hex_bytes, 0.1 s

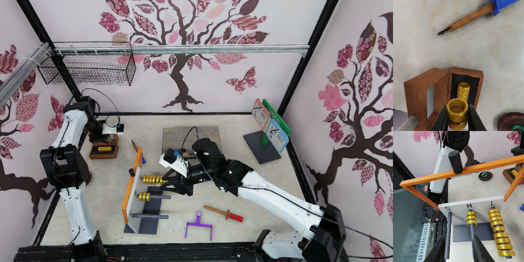R -100 608 291, -91 41 -6, 4 24 97, 35. L -427 769 593, 11 98 19, 14 17 -97, 23. Camera 889, 0 77 64, 100 0 0

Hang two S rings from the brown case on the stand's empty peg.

7A68107E38137EF83FA2F8608057DD81380F7EACE5
